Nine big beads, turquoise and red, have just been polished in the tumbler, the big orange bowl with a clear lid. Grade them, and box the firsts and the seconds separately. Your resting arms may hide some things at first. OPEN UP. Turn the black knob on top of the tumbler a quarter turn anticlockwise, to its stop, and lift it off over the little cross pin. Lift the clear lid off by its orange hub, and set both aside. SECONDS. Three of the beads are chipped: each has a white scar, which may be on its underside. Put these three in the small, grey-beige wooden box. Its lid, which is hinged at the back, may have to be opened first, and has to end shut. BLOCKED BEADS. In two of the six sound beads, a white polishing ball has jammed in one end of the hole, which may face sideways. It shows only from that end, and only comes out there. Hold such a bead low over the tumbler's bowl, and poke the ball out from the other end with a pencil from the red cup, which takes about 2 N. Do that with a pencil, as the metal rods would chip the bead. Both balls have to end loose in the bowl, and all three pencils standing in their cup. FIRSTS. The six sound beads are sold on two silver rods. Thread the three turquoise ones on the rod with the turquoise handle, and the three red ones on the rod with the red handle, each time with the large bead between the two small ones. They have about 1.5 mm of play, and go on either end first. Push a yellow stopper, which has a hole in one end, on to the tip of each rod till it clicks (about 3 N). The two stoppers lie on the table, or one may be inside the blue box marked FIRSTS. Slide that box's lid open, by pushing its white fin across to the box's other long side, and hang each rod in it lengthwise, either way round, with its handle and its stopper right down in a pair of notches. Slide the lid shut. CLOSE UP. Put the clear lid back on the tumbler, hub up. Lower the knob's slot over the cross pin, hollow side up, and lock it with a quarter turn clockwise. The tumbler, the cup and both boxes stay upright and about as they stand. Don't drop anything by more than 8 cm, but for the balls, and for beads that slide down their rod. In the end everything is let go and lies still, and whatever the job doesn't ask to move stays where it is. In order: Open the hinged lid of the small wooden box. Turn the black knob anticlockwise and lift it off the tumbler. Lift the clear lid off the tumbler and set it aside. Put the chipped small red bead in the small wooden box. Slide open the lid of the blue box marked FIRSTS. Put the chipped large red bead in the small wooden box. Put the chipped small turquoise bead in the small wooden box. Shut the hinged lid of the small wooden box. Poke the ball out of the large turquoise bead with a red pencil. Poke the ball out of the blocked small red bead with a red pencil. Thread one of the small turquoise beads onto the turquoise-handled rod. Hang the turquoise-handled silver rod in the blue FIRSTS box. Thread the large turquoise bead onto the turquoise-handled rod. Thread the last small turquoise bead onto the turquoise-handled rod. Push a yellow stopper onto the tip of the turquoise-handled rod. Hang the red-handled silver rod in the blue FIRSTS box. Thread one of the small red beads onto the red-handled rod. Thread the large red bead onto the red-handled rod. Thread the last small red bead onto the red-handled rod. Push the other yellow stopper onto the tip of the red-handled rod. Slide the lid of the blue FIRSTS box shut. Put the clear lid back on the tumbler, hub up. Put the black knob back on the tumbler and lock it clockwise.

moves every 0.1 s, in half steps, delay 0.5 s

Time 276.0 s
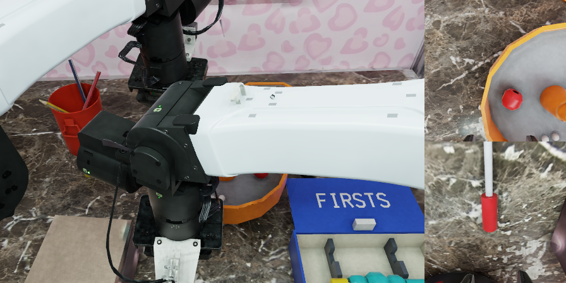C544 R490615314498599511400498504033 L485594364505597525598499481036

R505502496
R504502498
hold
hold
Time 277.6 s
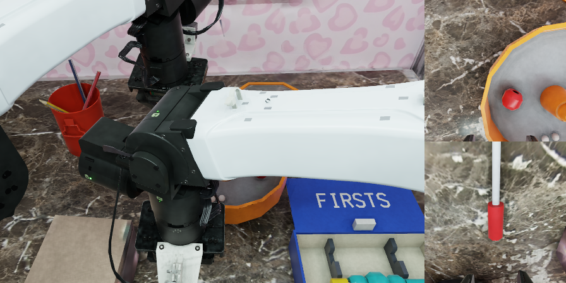C544 R491617313500600509400500503033 L485594364505597525598499481036

R493542512
R493536512
R493530512
R491528511
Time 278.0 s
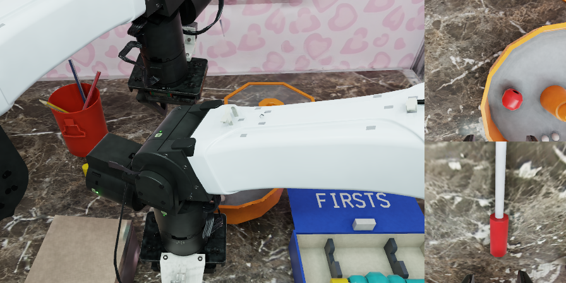C544 R492623313500600509400500503033 L485594364505597525598499481036

R493528512500498500500
R494528510
R497528510
R497520510
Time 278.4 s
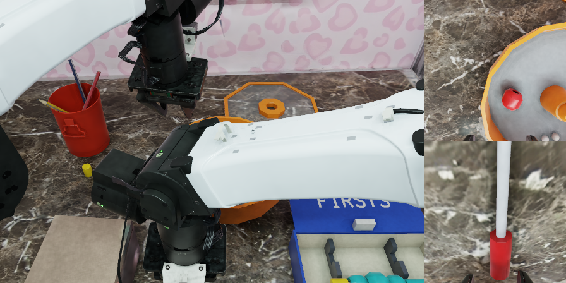C544 R492628313500600509400500503033 L485594364505597525598499481036

R497514510
R495510509
R498510508
R498510508
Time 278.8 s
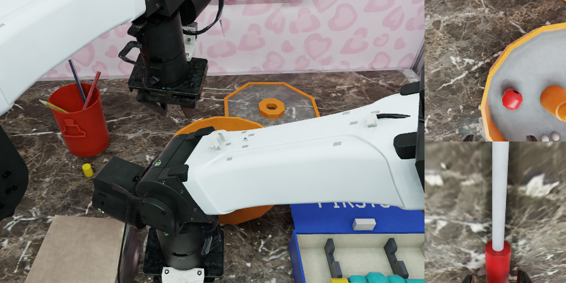C544 R491631313500600509400500503033 L485594364505597525598499481036

R498510508
R499508506
R499504506
R498500503
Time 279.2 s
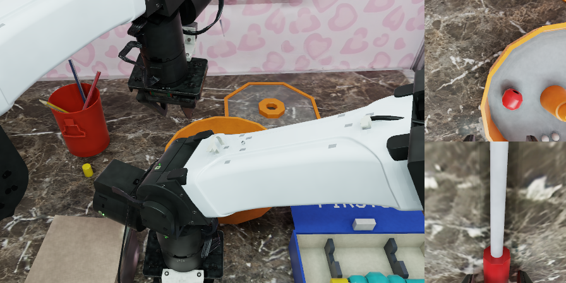C544 R491632313500600509400500503033 L485594364505597525598499481036

hold
hold
hold
R500498500499500502473
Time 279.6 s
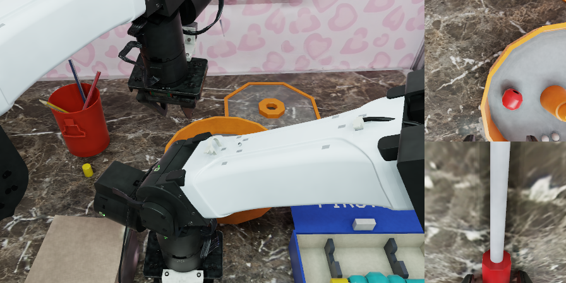C544 R491634314501600509400500502033 L485594364505597525598499481036

R500498500500502500473
R500498500500502500486
R500498500500500500491
R504498498498500499491
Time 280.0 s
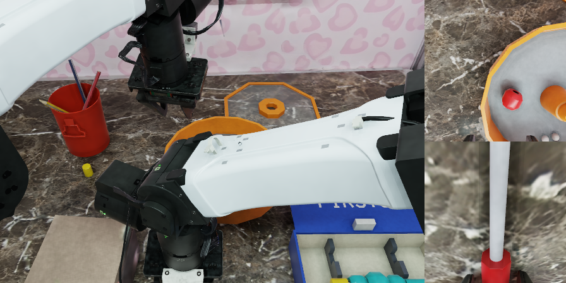C544 R491634314500600509400500502033 L485594364505597525598499481036

R507500495499502497491
R512476495499502495490
R516452493497500494490
R510432494498502496490
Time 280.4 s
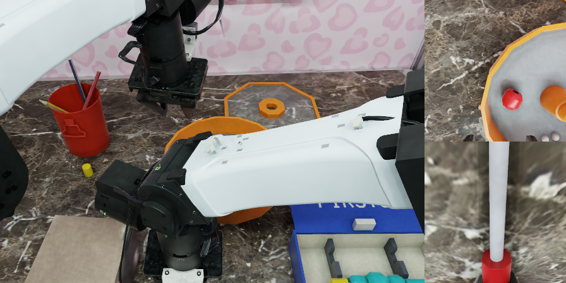C544 R491634314500600509400500502016 L485594364505597525598499481036

R501418498501502503490
R510424492500506507490
R522432483497510510490
R556440463491516511490
R588452445485522510490
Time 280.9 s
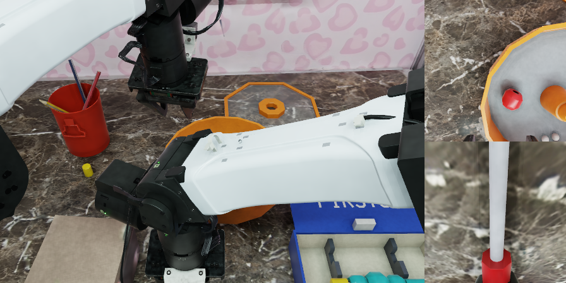C544 R492632313503600507400503502016 L485594364505597525598499481036

R611456433479528508490
R608452431477534512490
R595452437472540512490
R587456442468544511490
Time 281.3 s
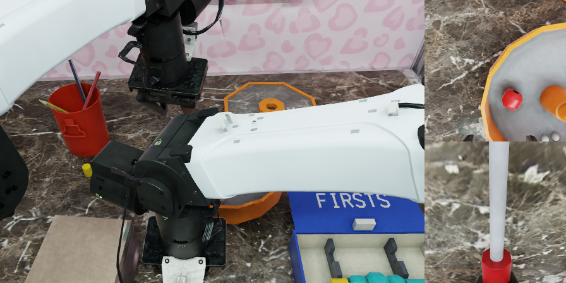C544 R493625312501600507400500503016 L485594364505597525598499481036

R570460451462548513490 L499498502
R563462456460550513490 L501498503501498498500
R550462462457552514490 L518500490503496499500
R541462466457552514490 L534504474504494498500
